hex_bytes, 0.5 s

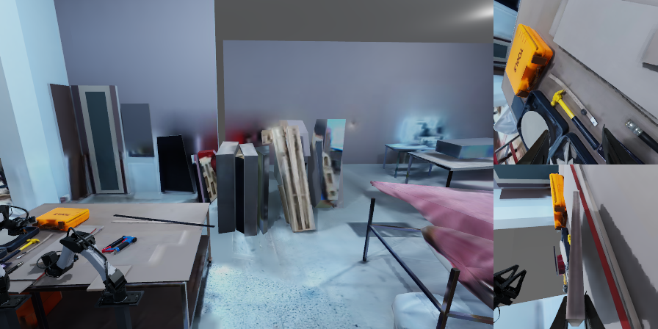R -1213 941 1250, -61 23 76, 12 97 -19, 13. L -1484 792 1369, -1 70 71, 48 63 -61, 50. Camera 1041, 0 24 97, 100 0 0

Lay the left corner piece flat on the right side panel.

7E9791B30796721810FFF84F82A6BD92A755ABE67C
